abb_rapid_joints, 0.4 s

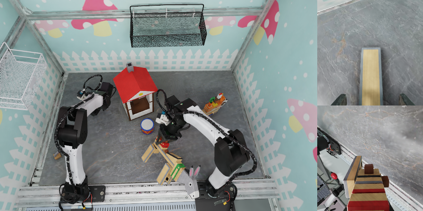R joints 30 97 76 -72 -42 11, 194 -60 144, -38 55 -74, 17 -75 -64, 31. L joints -11 125 88 -41 -43 -73, 455 334 37, 27 65 -71, 92 -40 -2, 62. Camera -105 -27 986, 51 -3 -86, -3 -100 2
T_ROB_R: MoveAbsJ [30.3,97.0,75.7,-72.0,-41.8,11.3], vmax, fine, tool0;
T_ROB_R: g_MoveTo 31.2;
T_ROB_L: MoveAbsJ [-11.2,124.6,87.5,-41.4,-43.2,-73.0], vmax, fine, tool0;
T_ROB_L: g_MoveTo 61.6;

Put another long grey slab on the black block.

T_ROB_R: g_MoveTo 0.0;
T_ROB_L: MoveAbsJ [-9.6,126.2,86.1,-36.8,-42.1,-70.2], vmax, fine, tool0;
T_ROB_L: g_MoveTo 62.2;
